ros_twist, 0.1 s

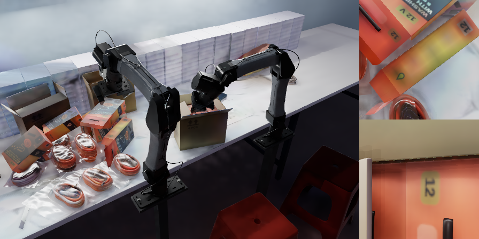R 184 42 184, 54 27 -80, -25 -85 -46, 0. L 271 362 303, 46 0 -89, 1 -100 0, 92. Camera -685 662 884, 69 -44 -58, -54 -84 0

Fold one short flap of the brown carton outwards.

right_twist: {linear: {x: 0.032, y: 0.103, z: 0.057}, angular: {x: -0.08, y: 0.05, z: -0.01}}
right_gripper: {position: 0.000}
left_twist: {linear: {x: 0.000, y: 0.000, z: 0.000}, angular: {x: 0.00, y: 0.00, z: 0.00}}
left_gripper: {position: 0.092}
